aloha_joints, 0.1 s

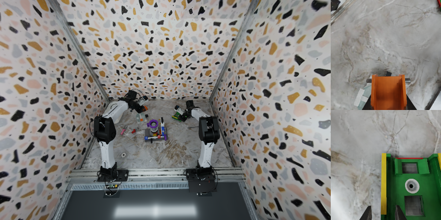R joints 6 116 82 -34 -23 -41, 453 -198 68, 33 42 -85, 78 -62 0, 29. L joints -13 121 107 -46 18 30, 494 133 147, 39 -42 -82, -74 -67 -1, 33. Camera -138 -48 898, 64 -2 -77, -1 -100 1
[-0.231, 2.119, 1.861, -0.807, 0.312, 0.522, 0.35, 0.099, 2.026, 1.437, -0.587, -0.396, -0.722, 0.31]

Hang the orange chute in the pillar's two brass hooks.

[-0.288, 1.999, 1.817, -0.881, 0.355, 0.575, 0.00, 0.099, 2.026, 1.437, -0.587, -0.396, -0.722, 0.32]
